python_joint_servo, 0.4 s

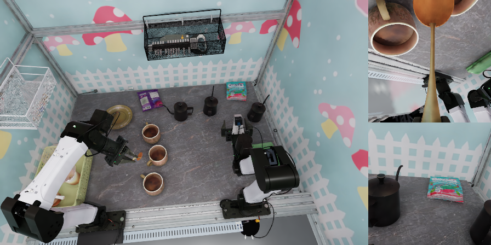R joints 1 88 11 72 8 -8, 363 -318 141, 99 -11 -10, -9 -99 15, 94. L joints -20 74 72 -79 36 -68, 182 134 223, -9 -60 -80, 73 -58 36, 16. Camera -137 -48 933, 55 -3 -84, -8 -100 -2
right.servo_j([0.023, 1.535, 0.186, 1.256, 0.135, -0.131])
right.gripper.move(0.094)
left.servo_j([-0.355, 1.298, 1.256, -1.372, 0.632, -1.192])
left.gripper.move(0.016)

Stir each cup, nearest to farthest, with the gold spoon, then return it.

left.servo_j([-0.492, 1.151, 1.107, -1.280, 0.776, -1.644])
left.gripper.move(0.000)
